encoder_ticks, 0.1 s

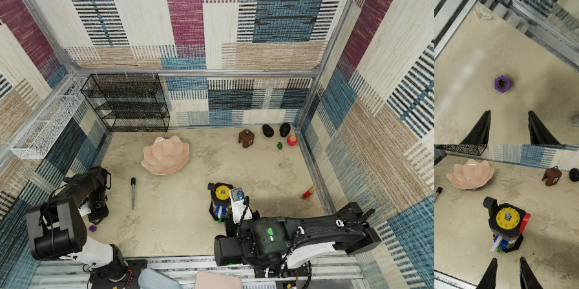R joints 98 60 66 -83 56 76, 121 -125 260, 80 22 -56, 26 -97 -2, 25. L joints 17 88 52 -62 -25 -109, 185 436 57, -25 37 -90, 82 57 1, 41. Camera -132 -73 893, 64 -1 -77, -3 -100 -1
3160,2735,2802,1099,2683,2917,25,2238,3046,2644,1343,1765,806,41

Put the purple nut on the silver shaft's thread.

3160,2735,2802,1099,2683,2917,26,2237,3046,2636,1328,1730,793,40
